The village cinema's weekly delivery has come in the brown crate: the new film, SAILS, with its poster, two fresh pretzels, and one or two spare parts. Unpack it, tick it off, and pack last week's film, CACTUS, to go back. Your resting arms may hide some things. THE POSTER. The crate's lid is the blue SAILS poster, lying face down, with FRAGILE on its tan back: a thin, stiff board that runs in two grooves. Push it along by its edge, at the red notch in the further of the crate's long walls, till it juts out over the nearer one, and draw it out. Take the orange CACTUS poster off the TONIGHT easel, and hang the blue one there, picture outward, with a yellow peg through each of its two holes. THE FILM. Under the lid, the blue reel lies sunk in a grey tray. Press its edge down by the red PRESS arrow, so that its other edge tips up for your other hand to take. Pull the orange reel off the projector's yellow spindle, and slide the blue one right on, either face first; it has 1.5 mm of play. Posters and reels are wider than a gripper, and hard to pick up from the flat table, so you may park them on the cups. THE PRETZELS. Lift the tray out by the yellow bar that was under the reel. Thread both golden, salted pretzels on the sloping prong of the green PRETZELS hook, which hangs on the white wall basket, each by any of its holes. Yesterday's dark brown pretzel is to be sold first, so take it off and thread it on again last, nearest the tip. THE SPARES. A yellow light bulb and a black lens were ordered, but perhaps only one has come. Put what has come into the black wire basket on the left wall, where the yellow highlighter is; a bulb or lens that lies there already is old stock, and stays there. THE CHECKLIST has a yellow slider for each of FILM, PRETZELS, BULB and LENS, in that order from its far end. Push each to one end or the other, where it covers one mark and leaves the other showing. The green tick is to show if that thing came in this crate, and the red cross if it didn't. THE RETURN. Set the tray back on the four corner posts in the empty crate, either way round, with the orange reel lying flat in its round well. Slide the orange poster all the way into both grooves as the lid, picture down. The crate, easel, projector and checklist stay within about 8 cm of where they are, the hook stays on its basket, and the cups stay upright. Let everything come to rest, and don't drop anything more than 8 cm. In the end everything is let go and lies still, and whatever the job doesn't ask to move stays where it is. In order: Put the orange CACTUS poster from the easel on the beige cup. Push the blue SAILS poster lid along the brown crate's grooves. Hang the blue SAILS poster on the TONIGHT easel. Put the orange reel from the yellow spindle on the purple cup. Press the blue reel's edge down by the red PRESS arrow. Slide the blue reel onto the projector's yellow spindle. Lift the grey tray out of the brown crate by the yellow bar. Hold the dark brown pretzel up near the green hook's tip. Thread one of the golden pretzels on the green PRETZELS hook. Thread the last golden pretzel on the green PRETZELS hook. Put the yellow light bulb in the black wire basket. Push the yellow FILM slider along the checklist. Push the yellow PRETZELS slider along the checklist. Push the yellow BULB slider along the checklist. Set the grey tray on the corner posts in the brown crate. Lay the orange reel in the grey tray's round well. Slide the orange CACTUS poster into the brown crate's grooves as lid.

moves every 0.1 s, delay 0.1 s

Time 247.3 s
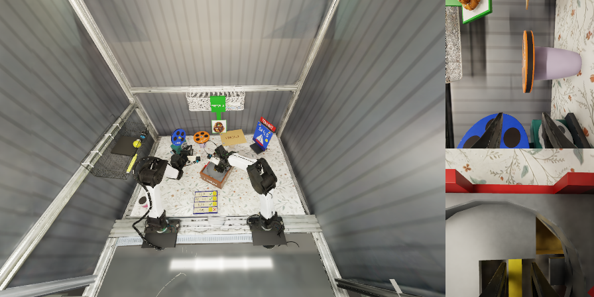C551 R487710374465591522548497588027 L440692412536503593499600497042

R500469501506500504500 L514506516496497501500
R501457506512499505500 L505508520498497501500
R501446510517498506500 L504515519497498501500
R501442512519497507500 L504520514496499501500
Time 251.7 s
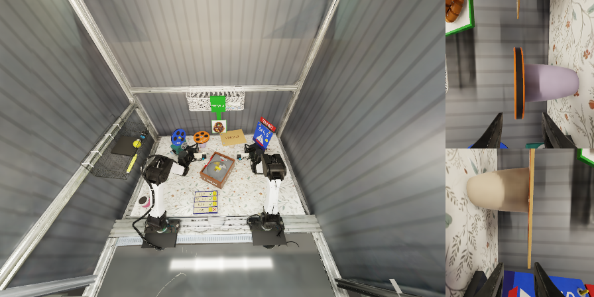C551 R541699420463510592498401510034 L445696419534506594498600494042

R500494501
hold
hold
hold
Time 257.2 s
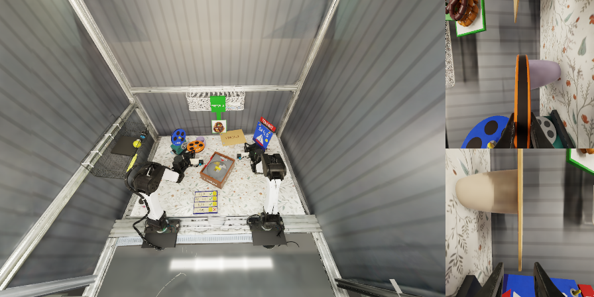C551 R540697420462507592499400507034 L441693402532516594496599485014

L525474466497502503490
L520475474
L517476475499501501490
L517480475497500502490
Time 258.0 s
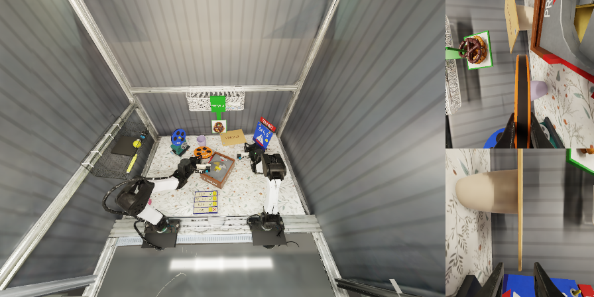C551 R540697420462507592499400507034 L459686384539528588488596474014

L521477472497500501490
L519474478499500500490
L519468481500500499490
L519466481500499499490
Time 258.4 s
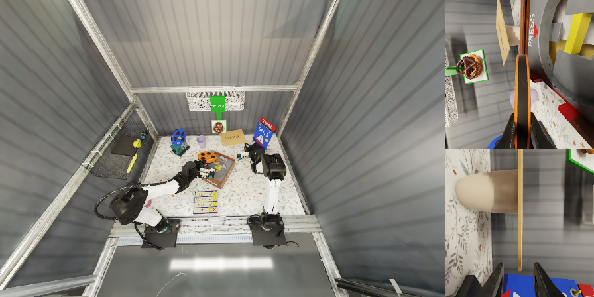C551 R540697420462507592499400507034 L467686374541537583482593468014

L523464477499500499490
L520466480
L518471480499499498490
L518477478497498499490
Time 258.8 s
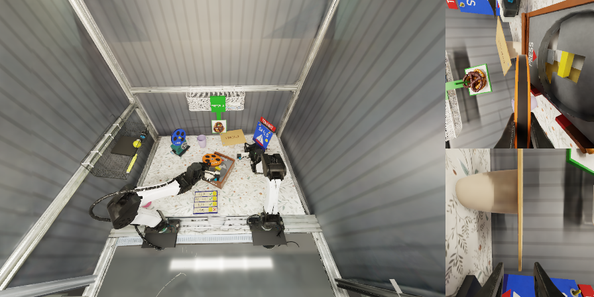C551 R540697420462507592499400507034 L476682366543542580479591464014

L520478476496499500490
L517477481
L506487491500497498490
L499496497501496498490
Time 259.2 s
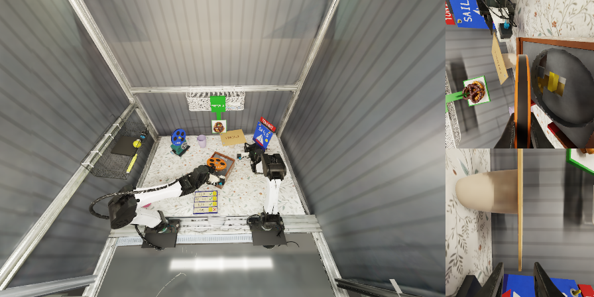C551 R540697420462507592499400507034 L483681359544547576475588460014

L499501500501496498490
L499499500502497497490
L499502501502498497490
L498500502503498497490
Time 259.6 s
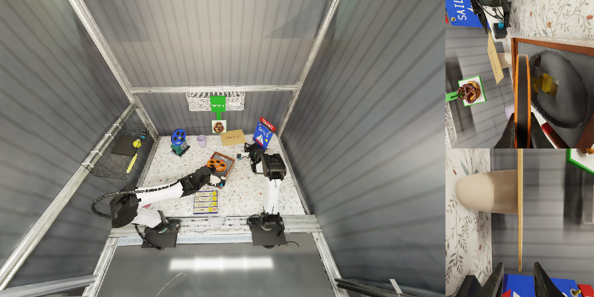C551 R540697420462507592499400507034 L483684358542550576475587457014

L500499503504498496490
L500497503505498496490
L500496503505499495490
L501495504505499495490
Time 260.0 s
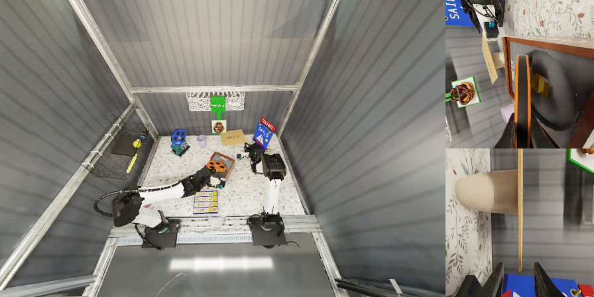C551 R540697420462507592499400507034 L482688358541551576474586456014

L501493504505499495490
L501491504505499495490
L501489504505499495490
L501487503505499495490
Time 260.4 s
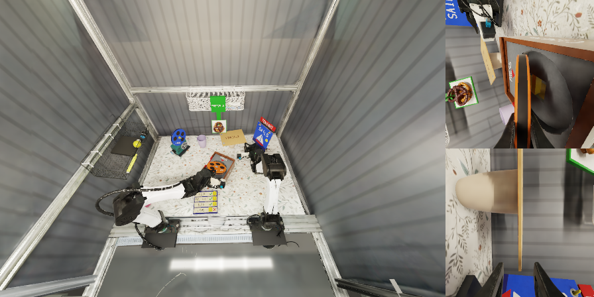C551 R540697420462507592499400507034 L482689358541550576475587457014

L500487503504499496490
L500488503504499496490
L500488503504499496490
L500489503504499496490
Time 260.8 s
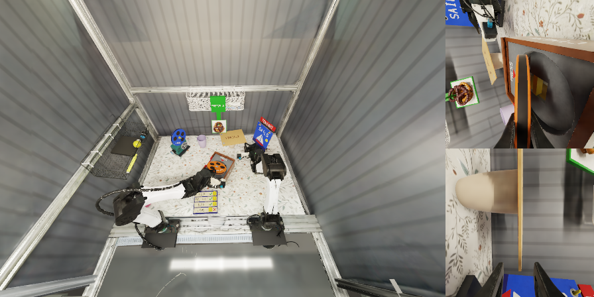C551 R540697420462507592499400507034 L483689358542549577476587458014

L499490502503499497490
L499492502502499498490
L499493501
L499494501
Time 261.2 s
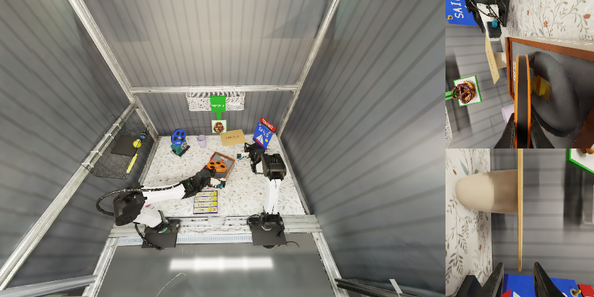C551 R540697420462507592499400507034 L483688359542547578477588459014

L499494500
L500496500
hold
hold
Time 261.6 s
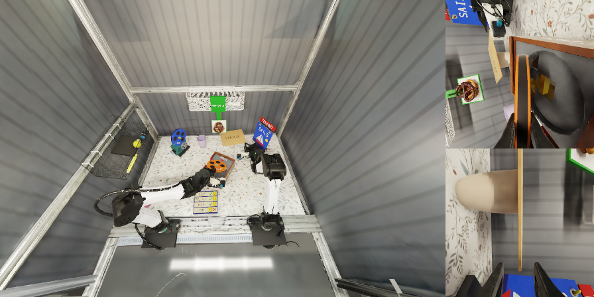C551 R540697420462507592499400507034 L483686359543545578479589460014

hold
L500505501
L501509502
L501511502
L502513501
L502516501
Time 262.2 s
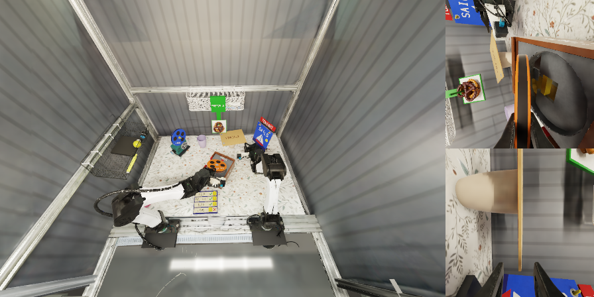C551 R540697420462507592499400507034 L483686359543544579480590461014

L501518502
L501518502
L500518502
L500518502
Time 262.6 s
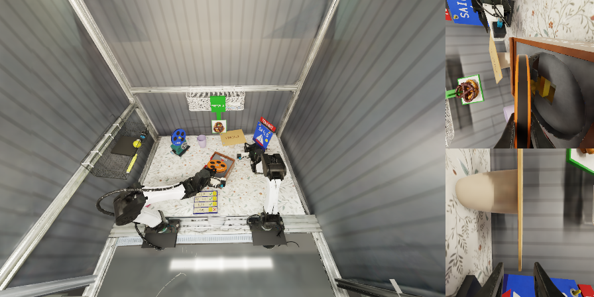C551 R540697420462507592499400507034 L483688359543544579480590461014

L500518502
L501518502
L501518502
L501517502
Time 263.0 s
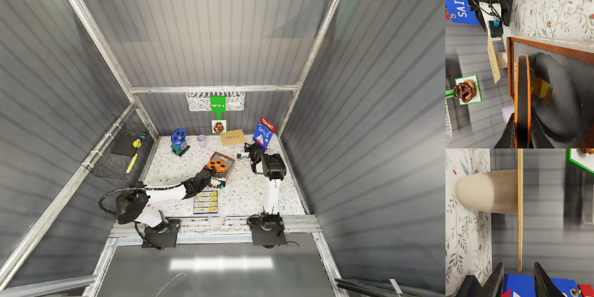C551 R540697420462507592499400507034 L483690360543544579480590461014

L500517501
L501516501
L501516501
L501517501
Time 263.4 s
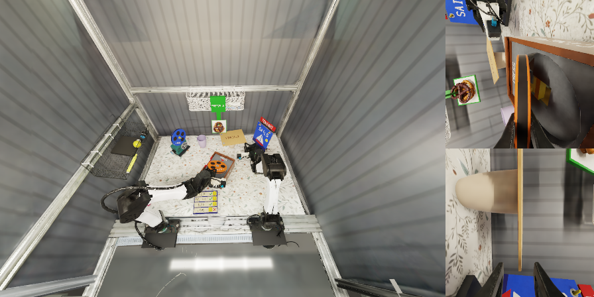C551 R540697420462507592499400507034 L484691360543544579480590461014

L500517501
L500516501499501502490
L500514501499501502490
L500512500499501502490
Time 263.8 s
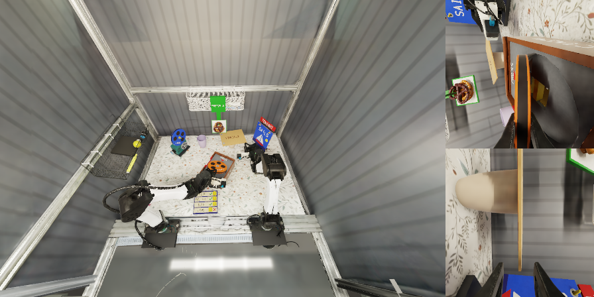C551 R540697420462507592499400507034 L484692360543543579481590461014

L500512500498501503490
L500512500498501503490
L500511500498501502490
L500508499
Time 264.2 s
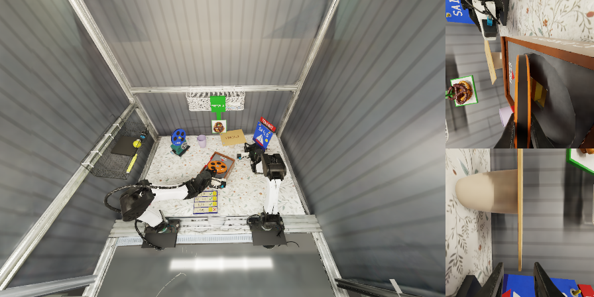C551 R540697420462507592499400507034 L484694361542545579479589460014

L500504499
L500502499
hold
L500502499
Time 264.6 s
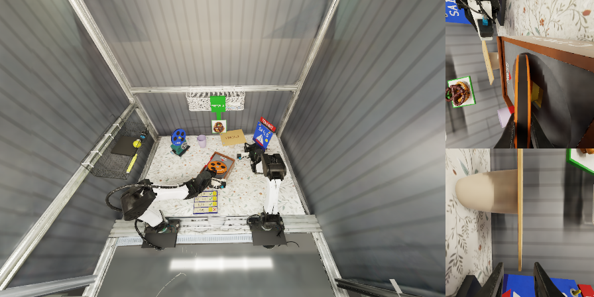C551 R540697420462507592499400507034 L484695361542545579479589460014

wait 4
L500501499500500501514
L500502499500500501510
R498500505501499501500 L498499495500500501508
R496499509 L495497491
R494500514502499501500 L493494487
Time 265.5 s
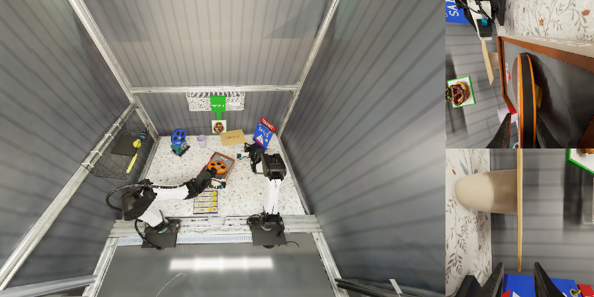C551 R540695422462505592499400505034 L483696360542546578478589460024

R493505515501498501500 L492488485
R491514514499498501500 L493485485
R490520512498498501500 L492488487
R491522509497498501500 L491493488
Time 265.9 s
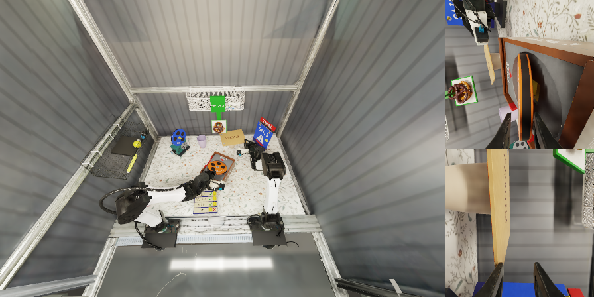C551 R539691427461500592499400499034 L482692357544544578479590461024

R493521506497498501500 L492497491
R494520505497498501500 L492498491
R493519506497498501500 L492499491498498502500
R492519507497498501500 L491499490498498502500
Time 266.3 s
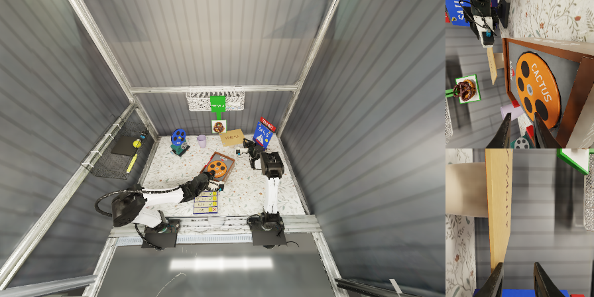C551 R538692429461499592499400498034 L481691355544544578479590462023

R491520508497498501500 L491497490498498502500
R492522505496498501500 L492499492498498502500
R493523502495498501500 L493501494498498502500
R494523500495499501500 L493503495498498502500
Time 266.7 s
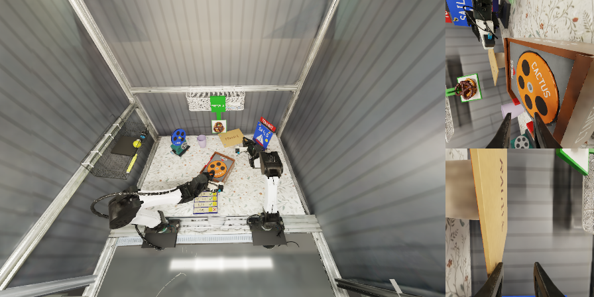C551 R537691431460497592499400496034 L480689353544543578480590462023

R494523499495499501500 L494503495498498502500
R495523499495499501500 L494502495499498502500
R495523499495498501500 L495501496
R496520499495499501500 L495501497
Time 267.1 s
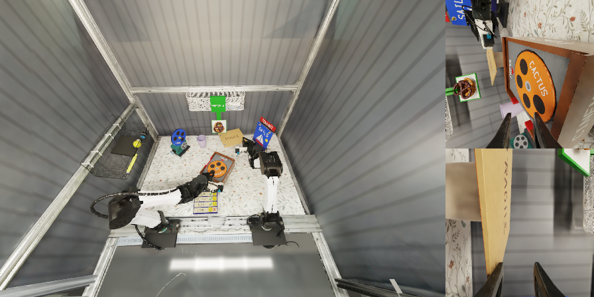C551 R537694431460498592499400498034 L480690353544544578479590461023

R497512500497499501500 L496501498
R499503500 L498501499
hold
hold
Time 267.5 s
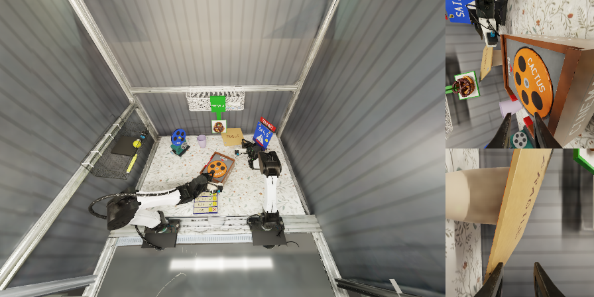C551 R536697431459500591500400500034 L478690352542545579479589460023

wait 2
R501499500
R501497500
R502496499
R502494499501500500500
R502493499
R502491499
R502489498
R502488498502500500500
R501486498
R501484498
R501482498503500500500
R502480498503500500500
R502479498504500500500
R502477497504500500500
R501474497505500500500
R501472497505500500500
R501470497505500500500
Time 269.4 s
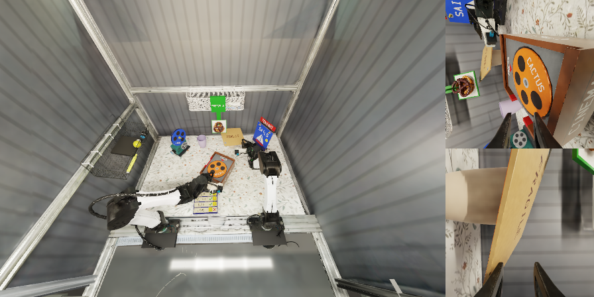C551 R536696431459500591500400500034 L478690352542545579479589460023

R502470497506500500500
R502471497505500500500
R502472497505500500500
R502474497505500500500
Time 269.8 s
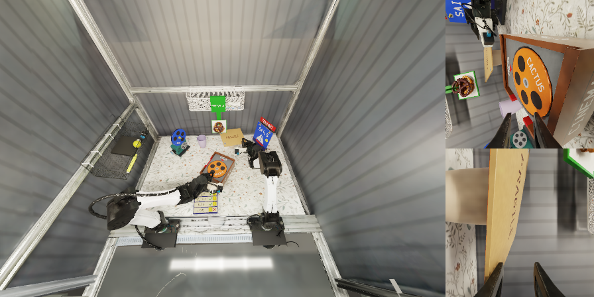C551 R536693431459498591500400498034 L478690352542545579479589460023

R502475497504501500500
R502477497504501500500
R502478497504501500500
R503479498504501500500
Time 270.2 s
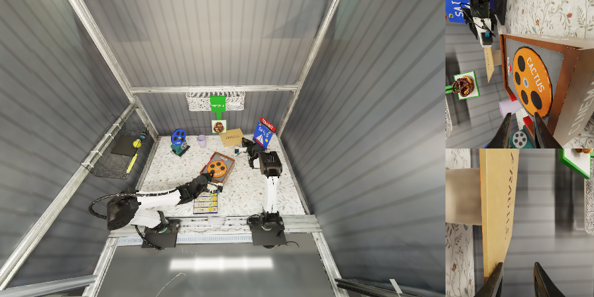C551 R536692431459497591500400497034 L478690352542545579479589460023

R503480498504501500500
R502483498503501500500
R502490498
R502498498
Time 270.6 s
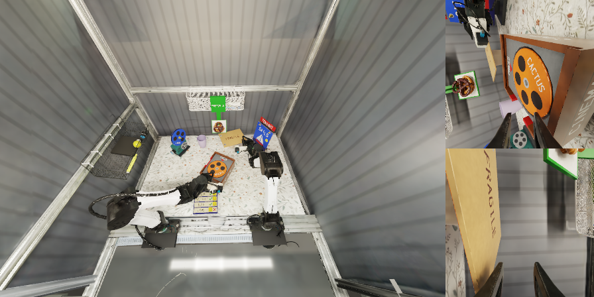C551 R536686431459494591500400493034 L479690352542545579479589460023

R501503499
R501504499
hold
hold
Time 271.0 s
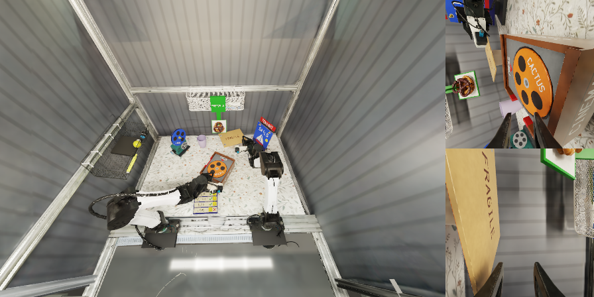C551 R536687430459495591500400494034 L479690352542545579479589460023

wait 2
R502496497
R504493494
R506489491
R507485490
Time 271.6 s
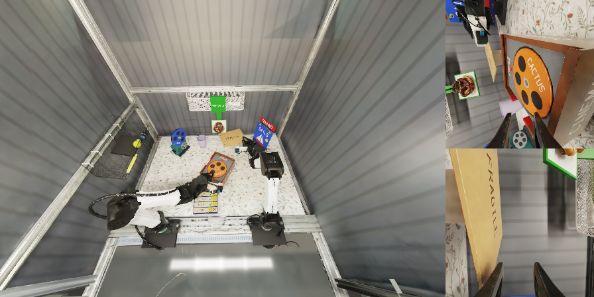C551 R537687428460496591500400496034 L479690352542545579479589460023

R508487489
R508493488500499499500
R508498487498497499500
R507499486498496499500
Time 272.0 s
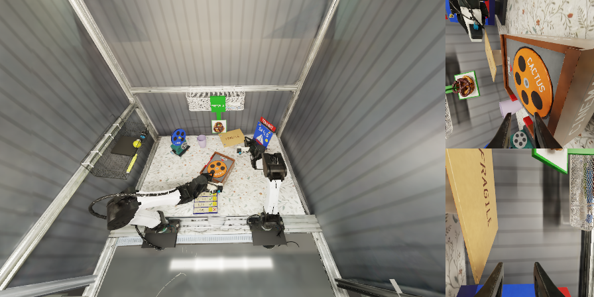C551 R541685425461496592500400496034 L479690352542545579479589460023

R506501487497496499526
R504505487497496499526
R500511491496496499513
R498516494495497499500
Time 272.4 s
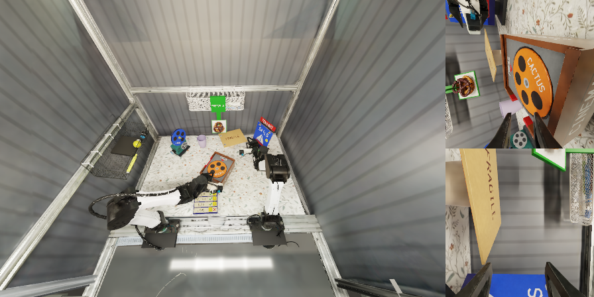C551 R544686421459499591500400499059 L479690352542545579479589460023

R496519497495497499500
R496522499495497499500
R496525500495498499500
R496528501495498499500
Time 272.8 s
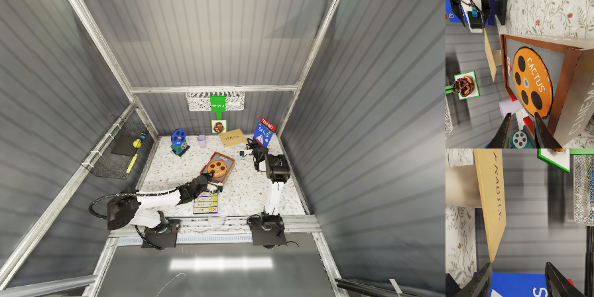C551 R543687421458501591500400501059 L479690352542545579479589460023

R496531502494498499500
R496528502495498499500
R496525502495498499500
R496523503496498499500
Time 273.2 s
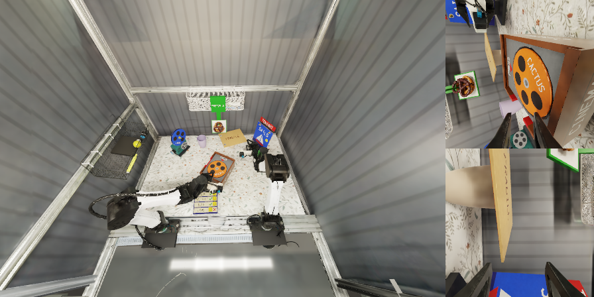C551 R543691421458504591500400504059 L479690352542545579479589460023

R495525503496498499500
R495526504496498499500
R495522504496498499500
R496516504498498499500
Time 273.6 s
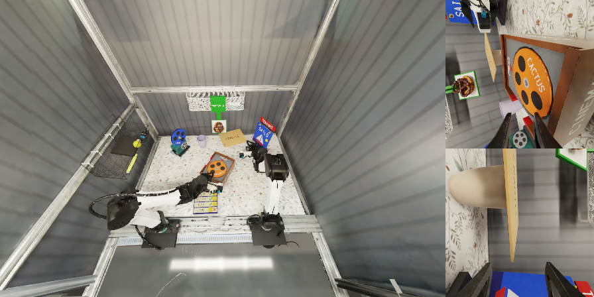C551 R543695421458506591500400507059 L479690352542545579479589460023

R496512504
R497512504
R496512504
R496512504
R496510503
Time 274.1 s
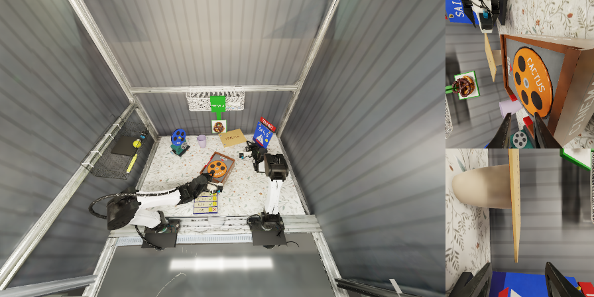C551 R543697421458507591500400508059 L479690352542545579479589460023

R498505501
hold
hold
hold
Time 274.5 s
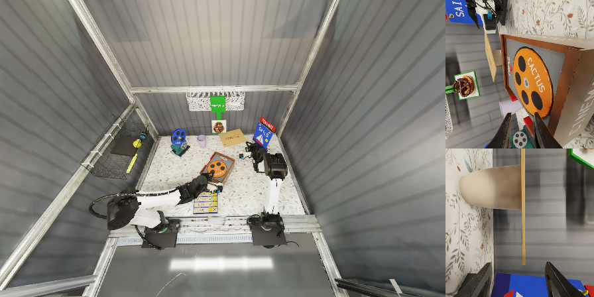C551 R543698422457508590499400509059 L479690352542545579479589460023

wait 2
R499500503
R497500506501499500500
R496501508
R495503507
R493504506500499500500
